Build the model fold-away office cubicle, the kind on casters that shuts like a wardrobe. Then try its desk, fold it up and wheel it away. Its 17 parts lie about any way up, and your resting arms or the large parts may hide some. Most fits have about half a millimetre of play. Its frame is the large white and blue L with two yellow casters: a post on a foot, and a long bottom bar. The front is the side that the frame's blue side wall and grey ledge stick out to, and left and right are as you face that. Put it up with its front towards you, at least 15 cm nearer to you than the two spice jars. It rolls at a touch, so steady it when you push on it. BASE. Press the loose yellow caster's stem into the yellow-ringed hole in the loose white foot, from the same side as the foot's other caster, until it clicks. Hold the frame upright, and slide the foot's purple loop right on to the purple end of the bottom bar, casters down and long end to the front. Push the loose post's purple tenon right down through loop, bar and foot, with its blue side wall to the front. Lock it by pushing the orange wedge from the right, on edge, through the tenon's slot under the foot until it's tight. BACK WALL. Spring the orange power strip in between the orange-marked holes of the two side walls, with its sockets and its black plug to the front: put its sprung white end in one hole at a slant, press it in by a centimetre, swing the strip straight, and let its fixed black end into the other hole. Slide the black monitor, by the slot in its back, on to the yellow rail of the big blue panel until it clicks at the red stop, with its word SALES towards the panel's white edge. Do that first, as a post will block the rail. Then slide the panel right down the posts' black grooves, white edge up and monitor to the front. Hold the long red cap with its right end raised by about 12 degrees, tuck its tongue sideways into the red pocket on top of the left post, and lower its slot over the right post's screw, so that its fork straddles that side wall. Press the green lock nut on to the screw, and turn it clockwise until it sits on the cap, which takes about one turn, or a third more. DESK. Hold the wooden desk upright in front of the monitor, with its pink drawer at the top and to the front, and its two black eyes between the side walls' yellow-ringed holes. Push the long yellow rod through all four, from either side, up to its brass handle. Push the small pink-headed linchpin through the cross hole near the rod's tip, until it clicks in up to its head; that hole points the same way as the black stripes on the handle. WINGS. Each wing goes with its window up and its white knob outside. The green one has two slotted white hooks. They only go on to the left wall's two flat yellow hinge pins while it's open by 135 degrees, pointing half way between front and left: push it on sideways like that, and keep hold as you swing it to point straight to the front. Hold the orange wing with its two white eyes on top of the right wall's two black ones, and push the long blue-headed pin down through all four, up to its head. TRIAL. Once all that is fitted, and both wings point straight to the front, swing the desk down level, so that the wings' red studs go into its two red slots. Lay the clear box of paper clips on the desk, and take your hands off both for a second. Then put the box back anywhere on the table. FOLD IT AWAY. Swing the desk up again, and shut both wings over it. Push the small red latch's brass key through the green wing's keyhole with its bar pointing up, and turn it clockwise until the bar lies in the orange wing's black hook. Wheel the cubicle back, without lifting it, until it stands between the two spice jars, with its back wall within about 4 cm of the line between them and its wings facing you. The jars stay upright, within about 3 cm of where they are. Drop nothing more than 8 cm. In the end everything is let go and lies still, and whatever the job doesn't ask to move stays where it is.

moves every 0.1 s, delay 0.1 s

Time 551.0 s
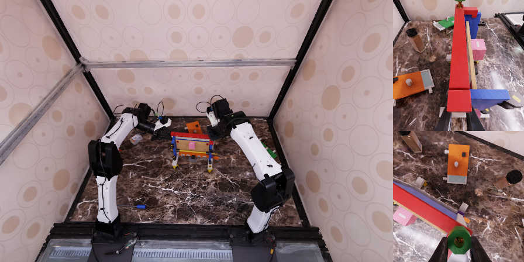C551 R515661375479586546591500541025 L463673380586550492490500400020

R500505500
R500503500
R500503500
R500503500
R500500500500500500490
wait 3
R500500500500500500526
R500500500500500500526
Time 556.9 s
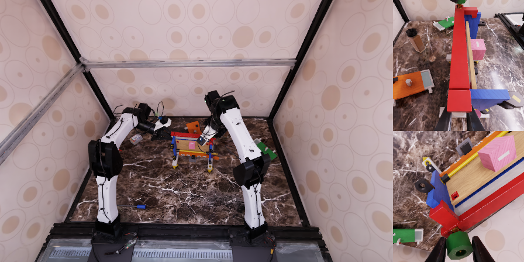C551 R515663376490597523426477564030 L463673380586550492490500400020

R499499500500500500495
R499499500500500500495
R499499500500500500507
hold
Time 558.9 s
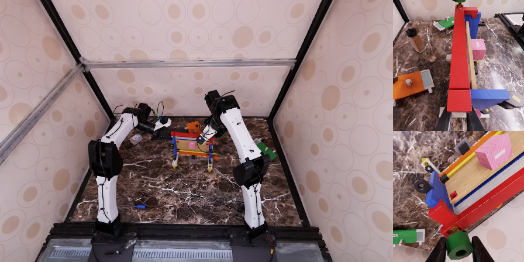C551 R515662376490597523436476573030 L463673380586550492490500400020

R499502500494560516500
R499500500494564517500
R499499500493566518500
R499499500493566518500
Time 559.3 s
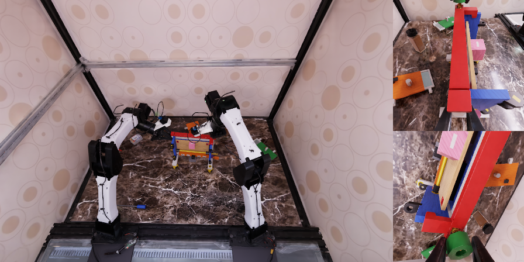C551 R515663376491597523490476597030 L463673380586550492490500400020

R499498500493567518500
R498498500493568519500
R498498500494568519500
R497498501494568519500
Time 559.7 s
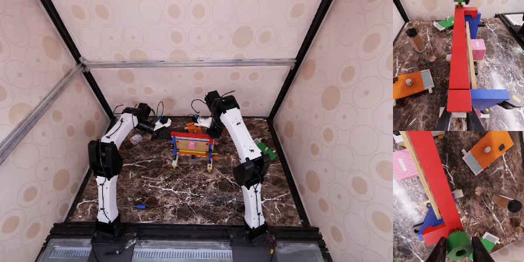C551 R516663376492597523552484584030 L463673380586550492490500400020

R500500500500500500500
R500500500500500500500
R500500500501494498500
hold
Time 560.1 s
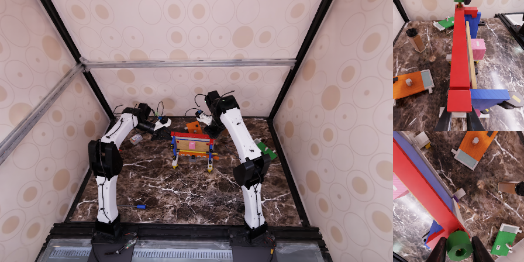C551 R515663376491597523565488575030 L463673380586550492490500400020

hold
R501500500499517504500
R501500501497534508500
R501500500496549512500
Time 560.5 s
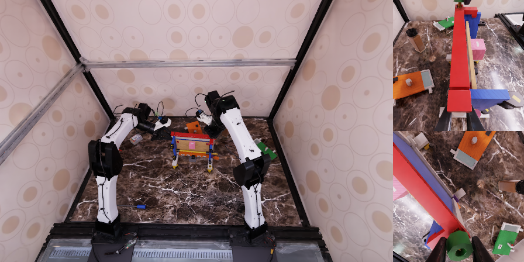C551 R515663376491597523573490568030 L463673380586550492490500400020

R501500500495556514500
R500500501495561515500
R500500500500500500500
R500500500500500500500
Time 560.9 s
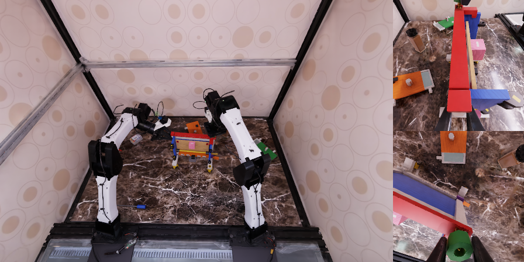C551 R515663376491597522595501531028 L463673380586550492490500400020

R500500500501494498500
R501500501
hold
R501500501499510502500
R501501501499520504500
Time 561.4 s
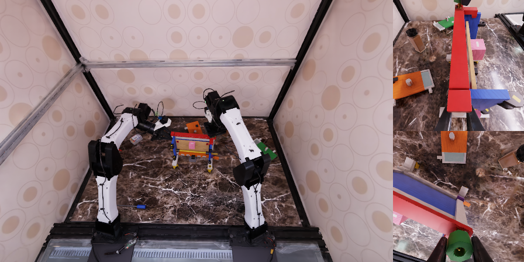C551 R515663376491597522594501535028 L463673380586550492490500400020

R500503501498528506500
R500503501497533507500
R501501501498535508500
R501499500498536508500
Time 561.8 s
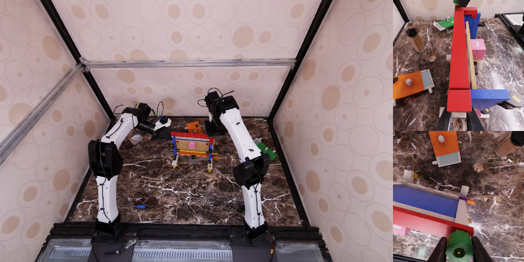C551 R515664376491597522599508507028 L463673380586550492490500400020

R501499500497536508500
R501498500497536508500
R502498500497536508500
R501498501497537508500
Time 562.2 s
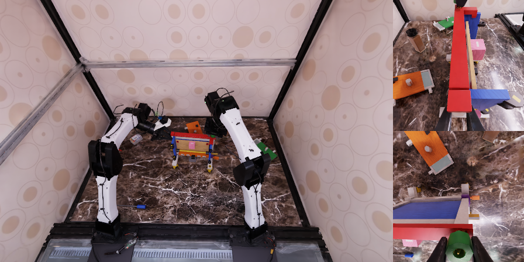C551 R515664376491597521595515474028 L463673380586550492490500400020

R501500501497537508500
R501500501498538509500
R501500502498538509500
R501500501497538509500
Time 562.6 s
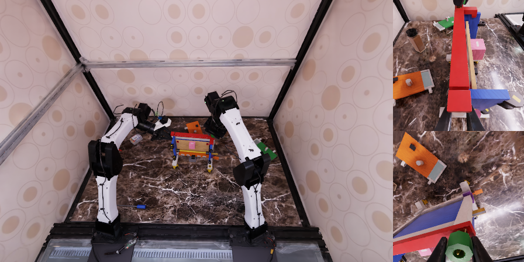C551 R515664376491597522580520443028 L463673380586550492490500400020

R501500501497538508500
R501500501497538509500
R501500501497538509500
R501501501497539509500
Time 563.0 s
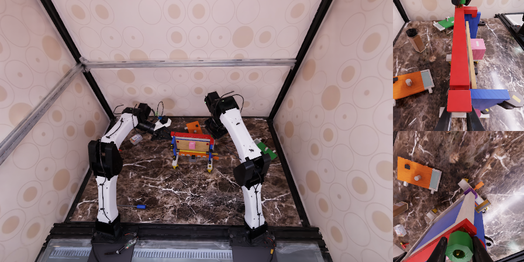C551 R515664376491597521554523419028 L463673380586550492490500400020

R500501501497538508500
R501501501497538508500
R502501501497538508500
R503503502497538507500
